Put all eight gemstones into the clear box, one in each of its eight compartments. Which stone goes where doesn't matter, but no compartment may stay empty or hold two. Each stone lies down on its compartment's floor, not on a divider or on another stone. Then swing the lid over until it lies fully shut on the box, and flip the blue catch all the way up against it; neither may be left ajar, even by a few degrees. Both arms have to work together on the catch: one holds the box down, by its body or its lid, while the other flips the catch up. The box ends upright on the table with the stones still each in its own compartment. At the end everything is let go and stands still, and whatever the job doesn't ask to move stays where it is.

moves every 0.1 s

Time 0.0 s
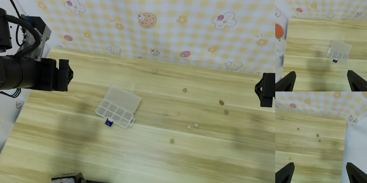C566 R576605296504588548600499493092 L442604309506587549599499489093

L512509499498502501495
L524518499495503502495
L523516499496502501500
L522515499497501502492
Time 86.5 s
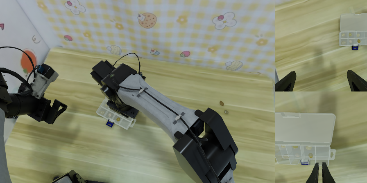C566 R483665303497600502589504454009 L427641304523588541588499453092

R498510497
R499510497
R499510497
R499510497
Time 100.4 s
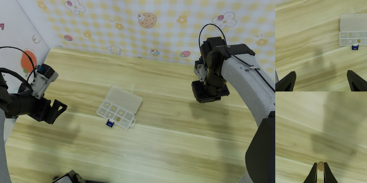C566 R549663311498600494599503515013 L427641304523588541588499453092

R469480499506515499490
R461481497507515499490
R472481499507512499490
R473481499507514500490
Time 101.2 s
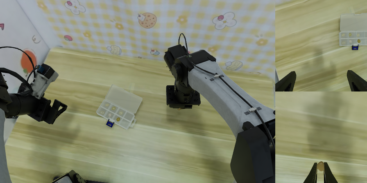C566 R528663306499600493600501496013 L427641304523588541588499453092

R466481507508515501490
R457481507508515501490
R467483509507512501490
R469485508506514501490
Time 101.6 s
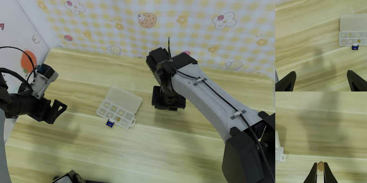C566 R516662305498600496599501486013 L427641304523588541588499453092

R465485507506515501490
R457485505506515501490
R468485505506512500490
R469485505506513500490
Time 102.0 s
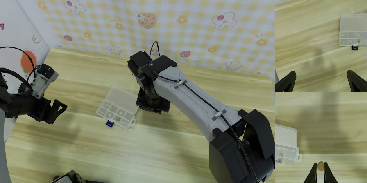C566 R505662304497600497597502476013 L427641304523588541588499453092

R466484505506515500490
R458484505506515501490
R470485505506512500490
R471488505506514500490
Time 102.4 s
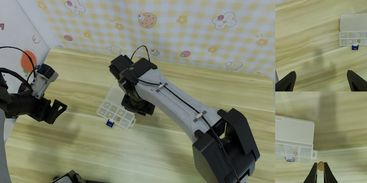C566 R494662302497600497594502466013 L427641304523588541588499453092

R468489505506515500490
R465491505506515501490
R473497504506511500490
R484501507506509500490
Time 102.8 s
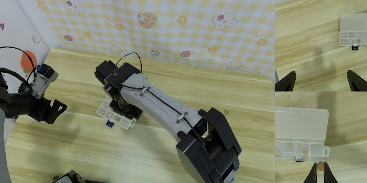C566 R485665300497600497590501456013 L427641304523588541588499453092

R489501509506506500490
R492497510506504500490
R495497508506502500490
R496497508506502500490
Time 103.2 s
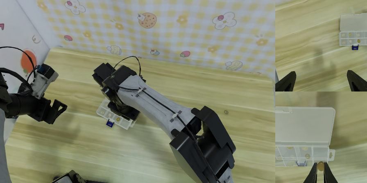C566 R482668302496600498589502454013 L427641304523588541588499453092

R498499506506501500490
R501502504504501499490
R501502503504501498490
R500501504504501498490
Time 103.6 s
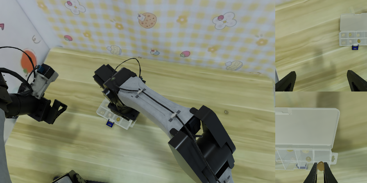C566 R482671302496600499588503453013 L427641304523588541588499453092

R500501504504501498490
R501499504504501498490
R501496504504501499490
R500494504505501499490
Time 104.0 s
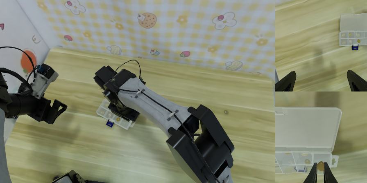C566 R482673302496600498588503453013 L427641304523588541588499453092

R500493504505501499490
R500492505505501499490
R500491505505501499490
R500491505504501499490
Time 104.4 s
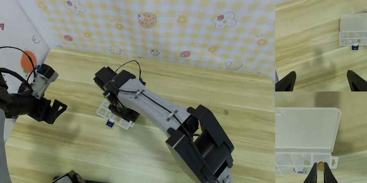C566 R482673302497600499588502453013 L427641304523588541588499453092

R500491505504501500490
R499491504503500500490
R499491503
R497491503
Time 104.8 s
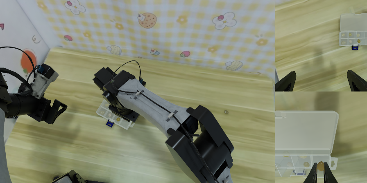C566 R483673302499600501588501453013 L427641304523588541588499453092

R497492503
R497492503
R498493502
R498494501
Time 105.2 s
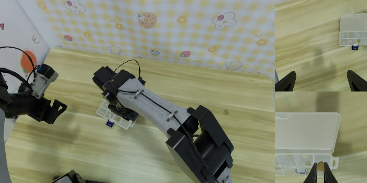C566 R482672303498600502588503453013 L427641304523588541588499453092

R499495501
R499497500
hold
hold
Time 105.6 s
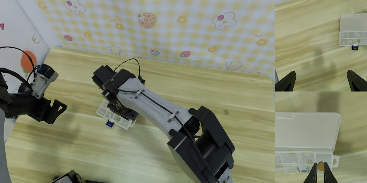C566 R482671303497600503588504453013 L427641304523588541588499453092

hold
R501504499
R502508498498500499490
R504512496497500498490
R504516495496500497490
R504516495496500497514
R504516495496500497506
R504516496497500497500
R504516496497500497500
